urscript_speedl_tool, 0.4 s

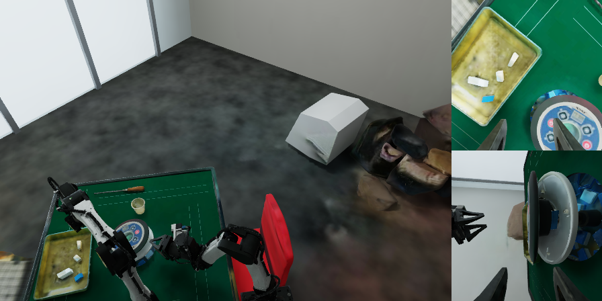R -299 1205 645, -91 23 34, 24 97 -1, 48. L -580 1102 686, -28 93 22, 62 0 78, 49. Camera 1328, 0 71 71, 100 0 0

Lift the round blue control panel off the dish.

speedl(in_tool([0.002, 0.010, 0.028, 0.00, -0.01, 0.00]), a=5) # right
rq_move(126) # right
speedl(in_tool([0.001, -0.001, 0.000, 0.00, 0.00, 0.00]), a=5) # left
rq_move(120) # left
